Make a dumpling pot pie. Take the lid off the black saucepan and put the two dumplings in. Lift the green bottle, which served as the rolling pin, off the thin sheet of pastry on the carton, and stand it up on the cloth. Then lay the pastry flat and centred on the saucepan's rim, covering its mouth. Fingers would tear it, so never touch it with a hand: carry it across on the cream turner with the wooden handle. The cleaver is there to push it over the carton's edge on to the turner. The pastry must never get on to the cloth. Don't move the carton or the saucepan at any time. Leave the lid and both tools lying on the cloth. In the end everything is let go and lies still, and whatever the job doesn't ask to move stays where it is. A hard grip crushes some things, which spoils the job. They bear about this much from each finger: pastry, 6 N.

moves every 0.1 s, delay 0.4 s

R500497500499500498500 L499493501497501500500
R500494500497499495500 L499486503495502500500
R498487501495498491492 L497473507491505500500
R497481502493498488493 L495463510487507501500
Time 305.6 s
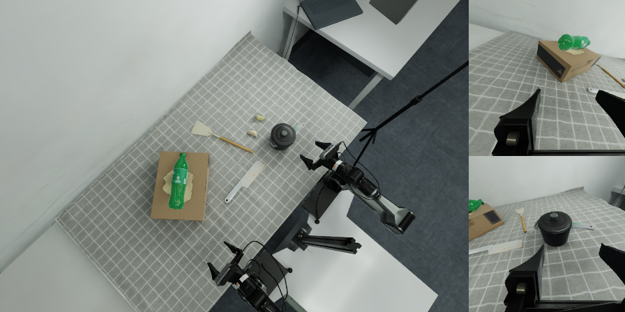C575 R585789339436542564575513565100 L482787229433540563562482576100

R497482503494498488500 L495464511488507501500
R495483505493497487493 L492466514486508501500
R493484506493497486493 L489468516485509500500
R492484506493497487500 L488469517486508500500
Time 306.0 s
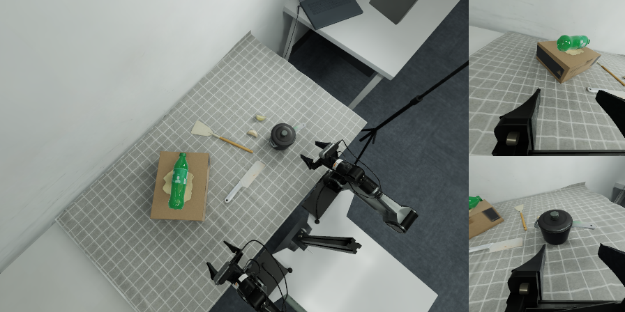C575 R585788338438549561575512565095 L482782230435544562564486576100

R491485507493496487494 L486470521486509501500
R490487509492496486494 L484472524486510500500
R489488509492496486500 L484475524487510500500
R487490511492496487493 L482478527487510500500
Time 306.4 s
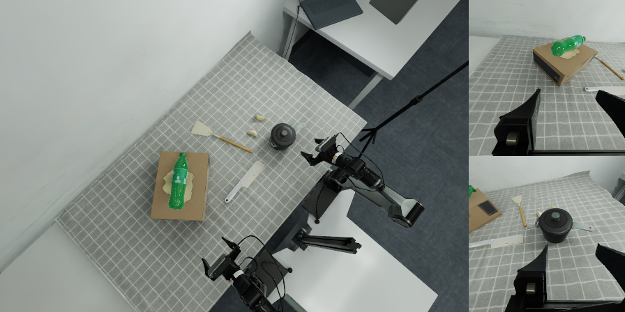C575 R583783340444561556575508566087 L480771234440552561569496572100

R485492512491496487494 L481481530487510499500
R485493512492496487500 L481483530488510499500
R484495513492496487494 L480487532488511499500
R483497513491496487494 L479490534488512499500
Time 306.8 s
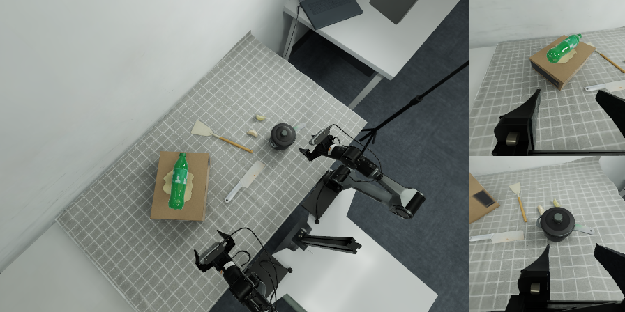C575 R579778342452575546572503569079 L474760242446561557577509563100

R483498513491495487500 L480493534488511499500
R482501514491495487493 L480497535489512499500
R481503514491494487493 L480500536489512499500
R481505514491495488500 L480501537489512499500
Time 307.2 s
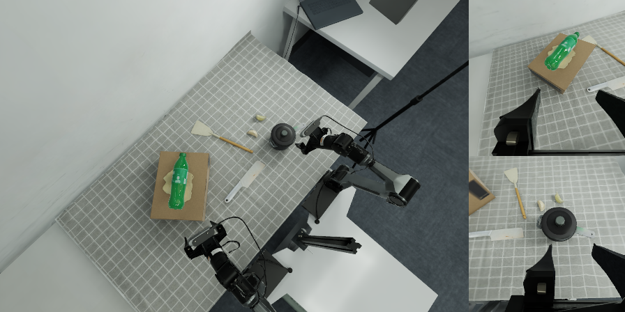C575 R574776347462585537570500571071 L466754252452570553583516553100

R481507513491495489494 L481506538489512499500
R481509512491495489494 L481510537489513498500
R481510512491494489500 L481512537490513498500
R486509509492495491500 L483516536490513498495
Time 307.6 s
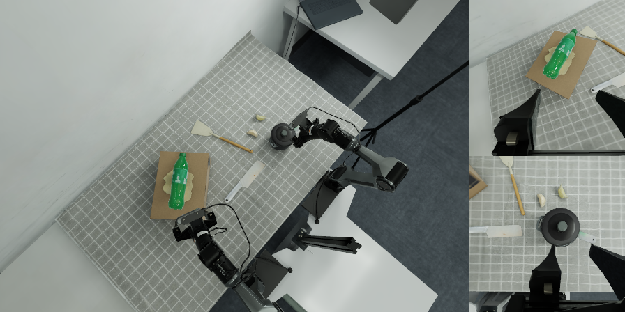C575 R568777352474593525566498575063 L459754264460577549589522540100

R490507506494496493500 L485519536491513498495
R493505504495497495500 L486520536491513498500
R495502503497498497500 L492514524494509498500
R497500501 L494514521495508498500
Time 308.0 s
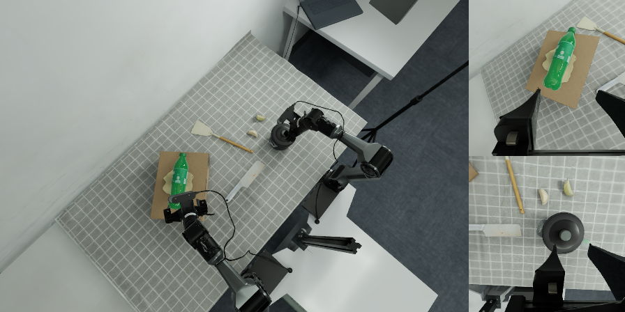C575 R562780356485598515562498578058 L451757276467584544594524525099

L495514519495508498500
L495515520495508498500
L497515518495508498500
L498512515497507499500
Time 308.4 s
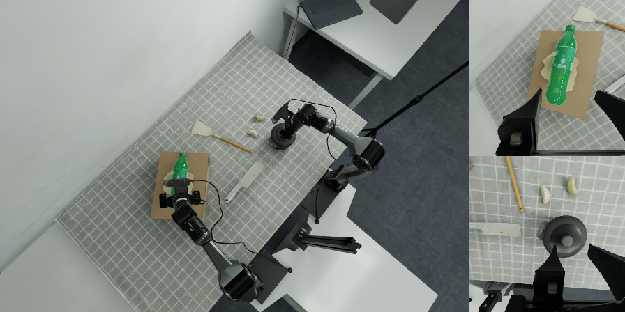C575 R559782358489599510560499580058 L446763285473588540596524512095

L500509512498505499500
L500507510498504499500
L501506509498504499500
L501506509498504499500
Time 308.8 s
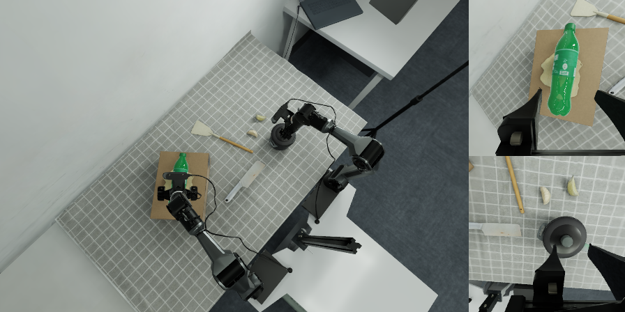C575 R559782358489599510560499580058 L443768291477590536597523503095

L501506508498504499500
L501506508498504499500
L501505506499503499500
L502503505
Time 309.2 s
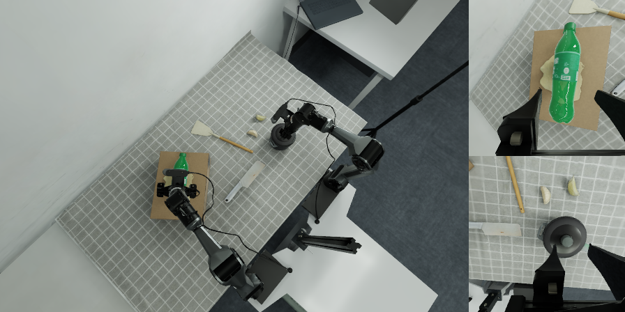C575 R559781358489599510560499580058 L442771294479591535597523499095

L503501504
L503500503
L504500503
L504500503
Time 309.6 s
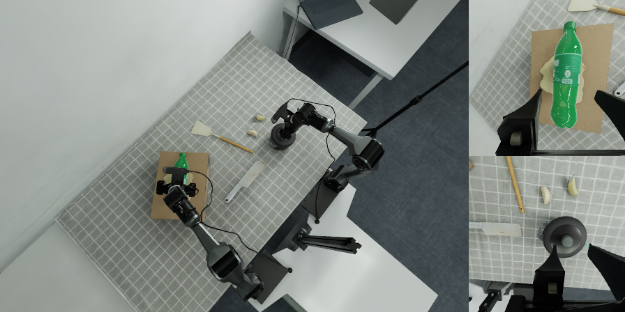C575 R559781358489599510560499580058 L441773295480592534597522496095

L503500502
L502500501
hold
hold
hold
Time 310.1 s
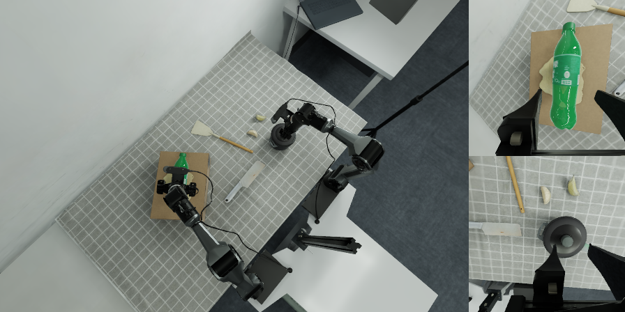C575 R559781358489599510560499580058 L442773296481592534597522495095

R500505501 L499507502499500499500
R500510501 L499513504498500498500
R500521502500500499491 L498526508495500496493
R500530504500501499491 L498535511493500495493
R500525504500501499495 L499527508495500496500
R500519504 L499521505496499497500
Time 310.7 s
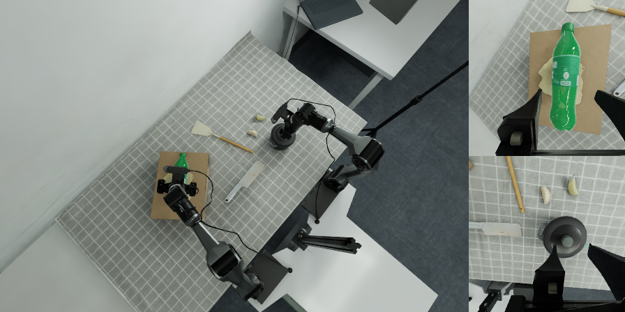C575 R559782358489599509560499580058 L442774297482592534598521494095

R500516503 L497516504497499498500
R501512503 L497510502
R501508502 L498505500
R501505501
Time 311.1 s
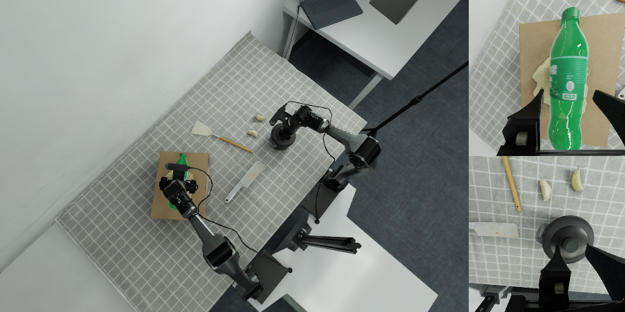C575 R559789358491599508560499580049 L442784300487595528598516492089

R501504501
R501504501
R502503501
R501503501501500500460 L499500499500499500460
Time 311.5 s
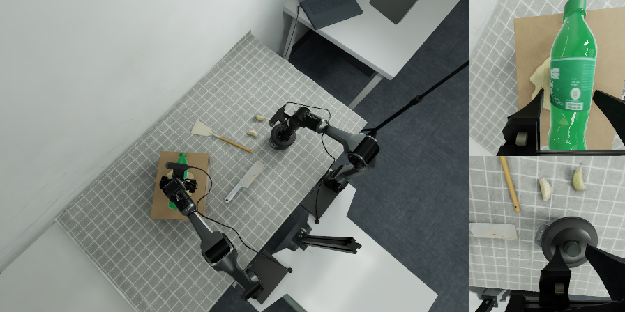C575 R558791359491599508560499580049 L441787301489596526599514491089

R501502501501500500460 L499500499500499500460
R500500501501500500468 L499500499500499500460
R501500501500500500475 L501501499500499500460
R501500501500500500475 L501501499499499500460
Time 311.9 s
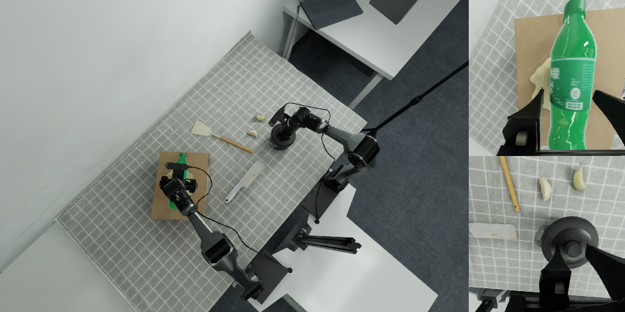C575 R558792359491599508560499580049 L441787301489596526599514492089

R500500501500500500475 L501501499499499499460
L501501499500500499460
R500492500 L500494499501500500490
R501484500 L500488500502500501490
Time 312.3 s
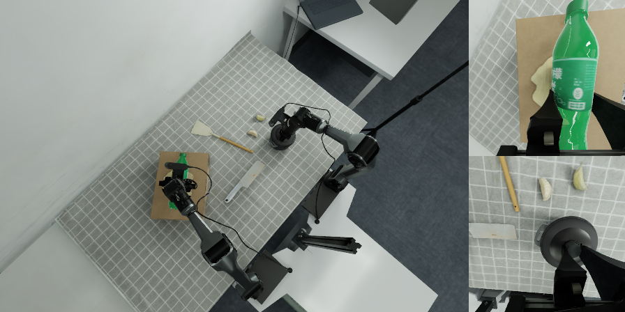C575 R558792359491599508560499580026 L441787301488596527599515492057

R501477500 L500475499505500504490
R501471500 L500461500509500507490
R501477499 L500460500510500507490
R501484499 L497461504510501508490
R501490499 L494462508511501508490
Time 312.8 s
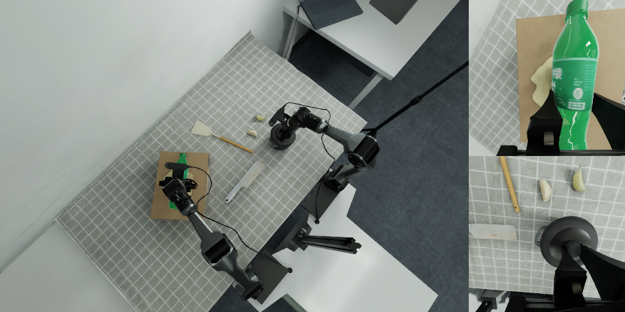C575 R558791359490599509560499580026 L441787301488596526599515493057

R501492500 L493465509511501508490
R501492500 L493469509510501507490
R501492500 L493472508509501507490
R500493500 L493473508509501506490
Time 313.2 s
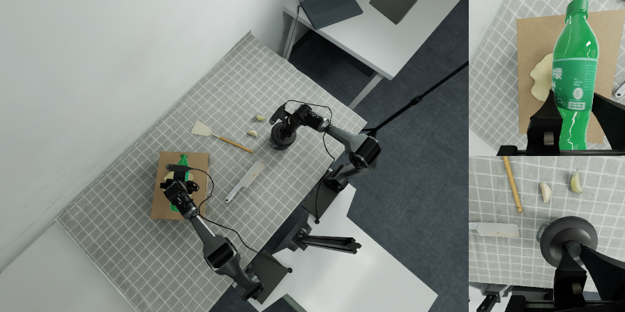C575 R558787359491599508559499580026 L443783298487595527599515493057

R501496500 L493473509509501506490
R501498500 L493473509508501506490
L493476508507501506490
L495482505505500504490
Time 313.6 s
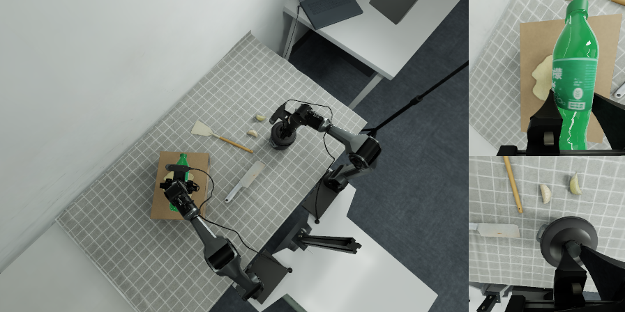C575 R558785359490599508559499580026 L443781298486595529598516494057

L497491503503500502490
L498497501
hold
hold
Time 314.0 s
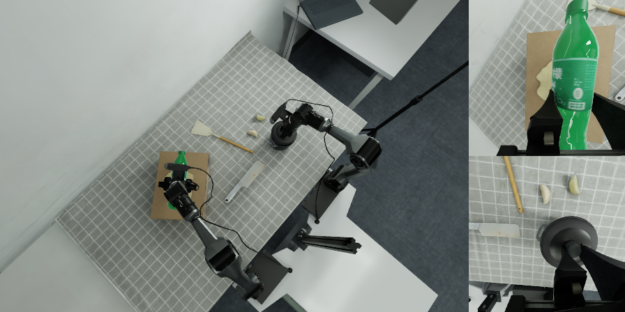C575 R558784359490599508560499580026 L442776300482592534598521495057

hold
hold
hold
R501499507501499500490 L496499500502498501490
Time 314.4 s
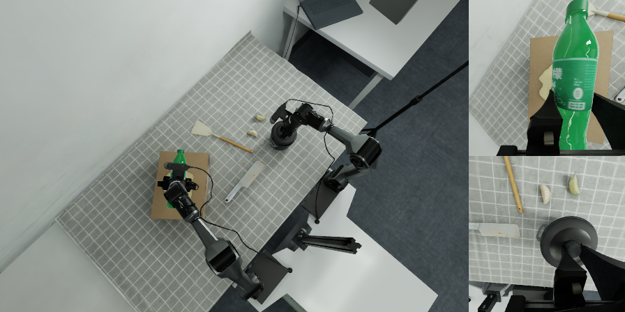C575 R558784359490599509560499580026 L441775301481591536597522495057

R503499515 L492496499504496503490
R506499527501497501490 L485491498507493505490
R508501536501496500490 L481487497509491506490
R508502535501496500490 L479486496510490506490
R507504536501496500490 L477485495510490506490
R507505538501496501490 L476486495511489507490
R507505539501496501490 L477485495511489507490
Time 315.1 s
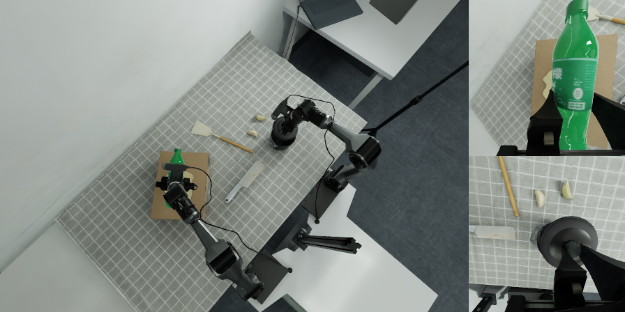C575 R559783364489599511559498581026 L439774301478590539597524498057

R507513537500496501490 L475484495512489507490
R506520536499497500490 L474483495512489508490
R505524535499497500490 L475483496512490508490
R503531531 L474483495513490508490
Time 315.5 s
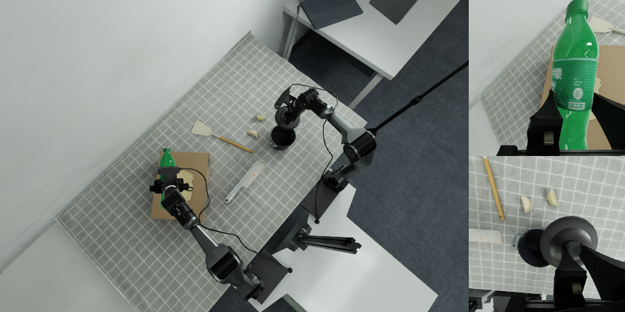C575 R563783378488598513556496583026 L431769300467582546594530513057

R501537526499497500490 L473482494513490508490
R500539522 L474482494514490508490
R499543517498498500490 L472482494515490509490
R498544514 L470481493516489510490
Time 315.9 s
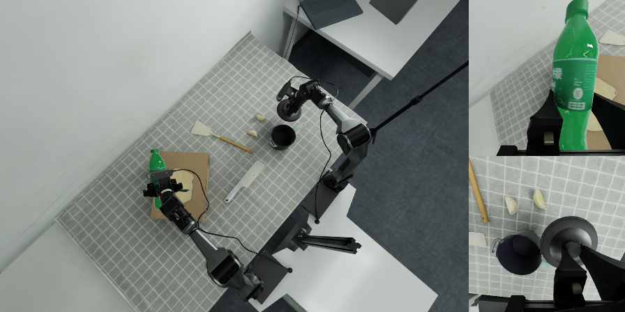C575 R566787388489599511554496584026 L425766299458575551591534526057

R498539510499499500490 L473482494514491509490
R499534505 L469482492516490510490
R499531501 L465481491518489511490
R499522500 L460483488521488512490
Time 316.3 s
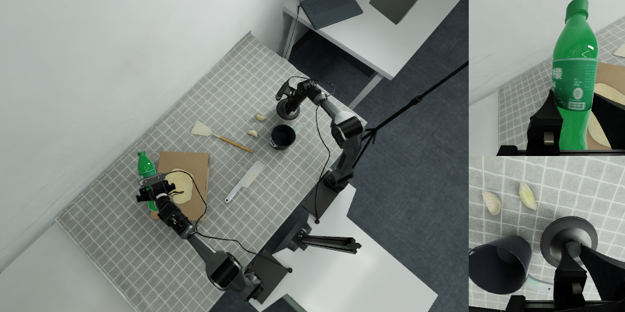C575 R568800396490599509551498586026 L415762296446564555584535542057

R499515499 L457487487522488512490
R499509498 L456493485521489512490
R499508498 L456498484521489512490
R500508497 L470497489516493509490
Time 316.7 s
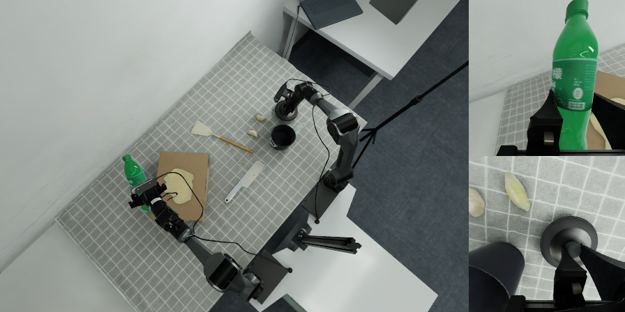C575 R568809398490599509551498586026 L406759293435550557575533557057

R500508497 L472499489515495509490
R500507498 L470499488516495511490
R500504499 L474497491515496511490
R500502500 L473501488515495511490
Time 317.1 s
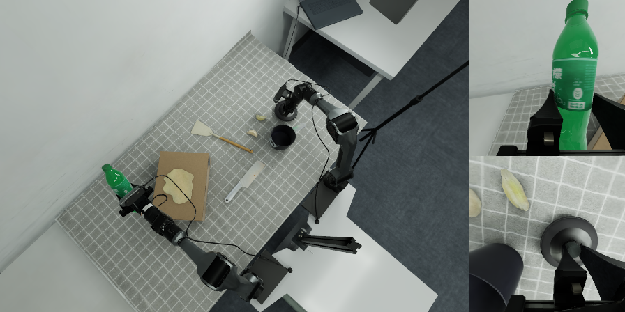C575 R567810399490599509551497586026 L391760288423531555563526573057

L471504485516495511490
L473502486516495511490
L472503483517495512490
L471501482518495514490
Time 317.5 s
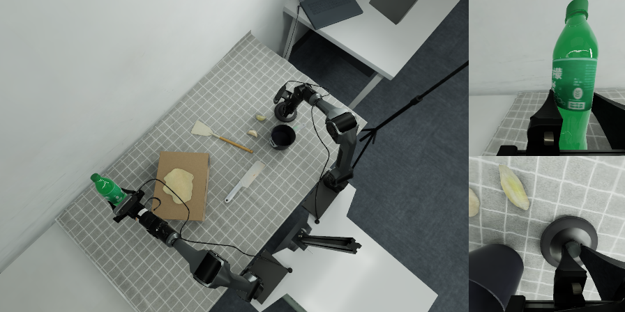C575 R567812398489599508551498586026 L382764284417518553556520581057

L475496484516496514490
L476499482516497516490
L476501481517497517490
L480498485515498516490
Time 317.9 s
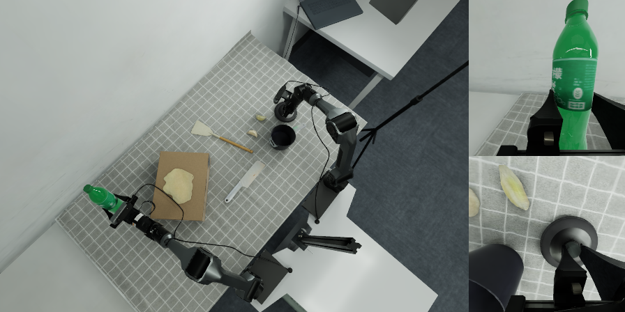C575 R567812398489599508551498586026 L372772278413506549549512586057

L488503490511499512490
L495504494508500510490
L498503498507500509490
L500500500506501508490
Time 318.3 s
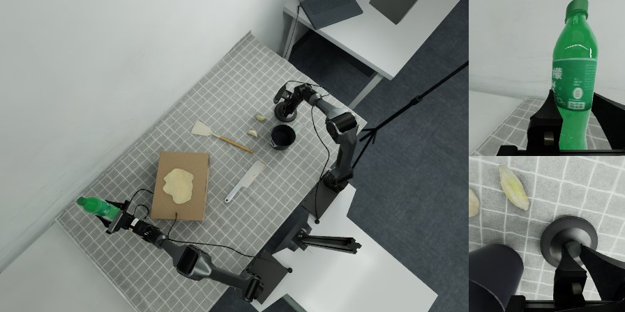C575 R567812398489599508551498586026 L363778272411489543543504590057

L500498500505501507490
L501491500504501507490
L502489500504501506490
L503489501503501506490
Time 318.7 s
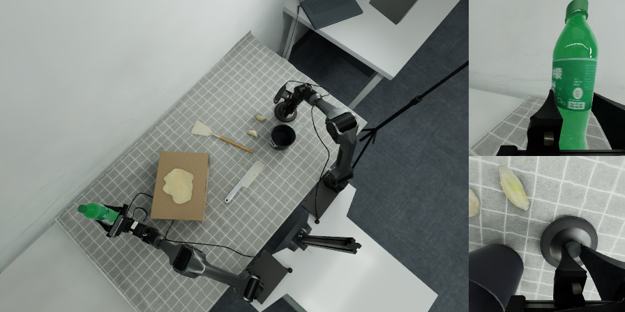C575 R567812398489599508551498586026 L359786269410481540541501591057

L503490501503501506490
L503492501503501506490
L503493501503501506490
L503493501503501505490
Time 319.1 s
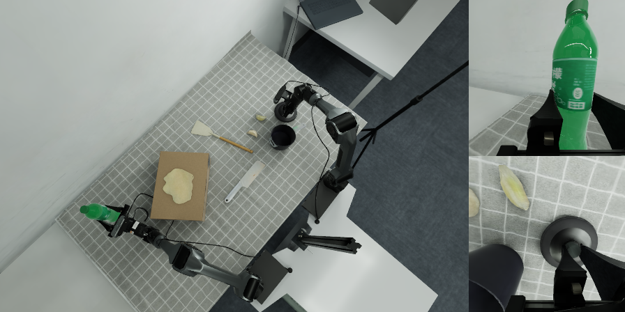C575 R567812398489599508551498586026 L359789269411480540541500591057

L502493501502501504490
L502493501502501504490
L502493501502501504490
L503493501502501503490
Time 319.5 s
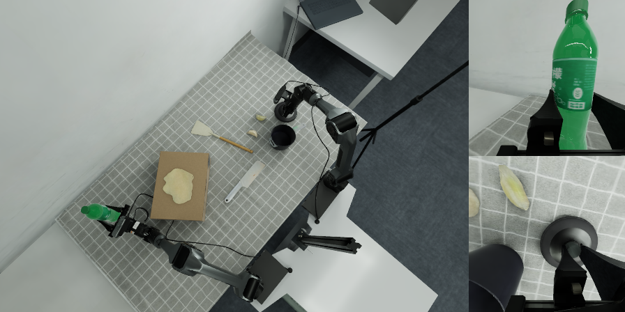C575 R567812398489599508551498586026 L359790269411478540541500591057

L503493501502501503490
L503493501502501503490
L503493501502501503490
L502494501
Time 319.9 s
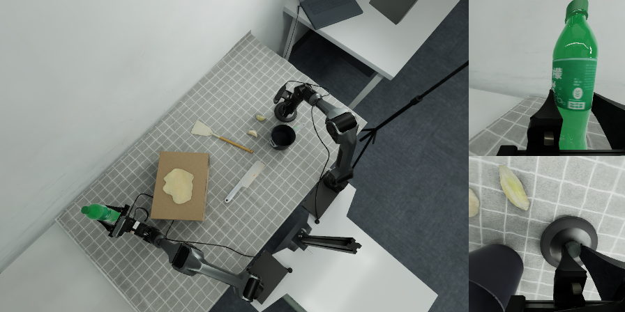C575 R567812398489599508551498586026 L359790269411477540541500591057

L502494501
L501496501
L501498501
hold
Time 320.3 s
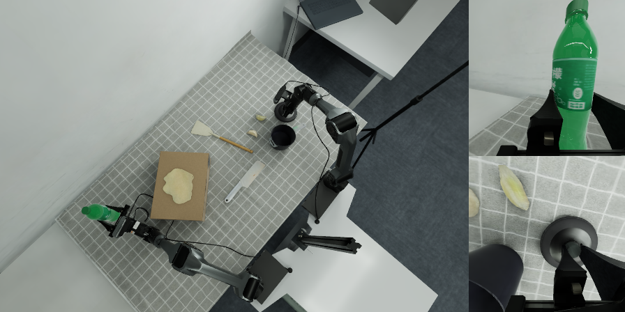C575 R567812398489599508551498586026 L359789269412475540541499591057

hold
R500500500500500500521 L500499500500500500536
R500500500500500500521 L500499500500500500536
R500500499499500500517 L500500500499500500528
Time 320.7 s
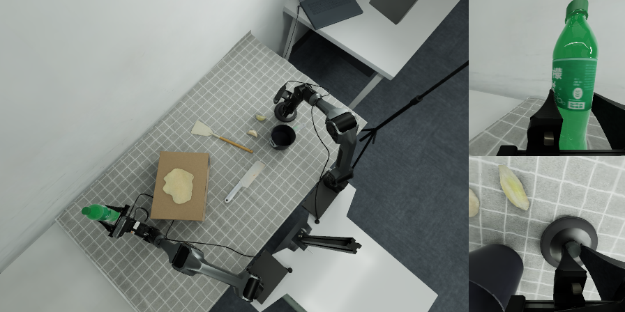C575 R567812398489599508551498586026 L359789269412474540541499591057

L498514501498500496508
R500498500 L497533501496500491500
R499498500 L497535501495499491500
R499498500 L497530501496500492500
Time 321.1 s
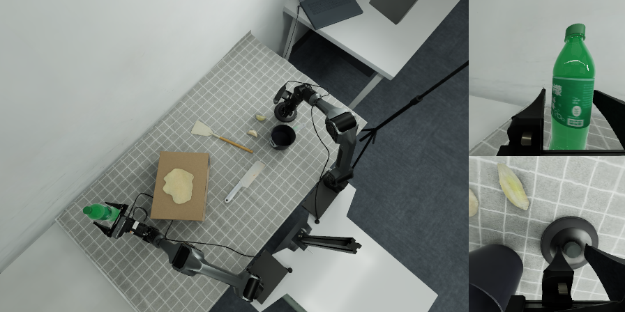C575 R567813398489599508551498586045 L360781269414467539542499591087

R499491499 L505520497496500492500
R499483500 L514508493497500492500
R491474494501499501500 L526496488496500491500
R483467488 L533485485495500490500
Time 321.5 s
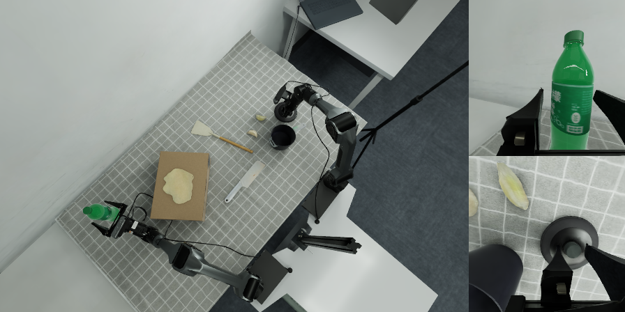C575 R568813398489599508551499586046 L359781269414467539542499591091

R482469487 L530482487496500492500
R474477481501498501500 L529484490495500492500
R470484477 L529488492493500491500
R467488475502497501500 L530491492492501490500
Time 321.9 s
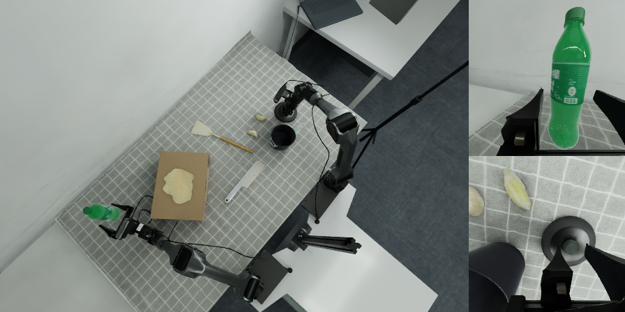C575 R567809397489599507550499586046 L365789266410483541541499591091

R466490474502498500507 L529491496490502491500
R467492473502498500507 L528492500489502491500
R468494472 L527493503488503491500
R468494472501498500500 L529494504488504491500
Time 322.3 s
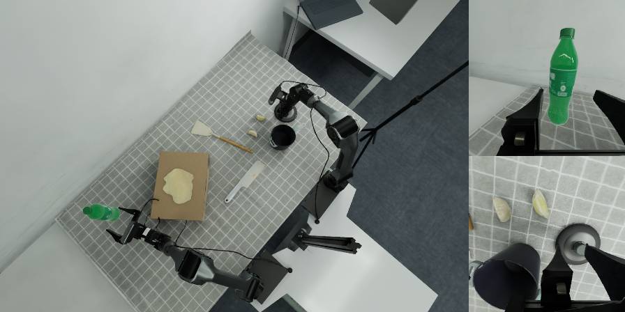C575 R558803391487599508549500587046 L375785262409496541541500591091

R468494471 L530494503488504491500
R468493473501498501500 L530495502487504492500
R466493474502498501507 L532495502487505492500
R465493475502498501507 L533495501486505492500
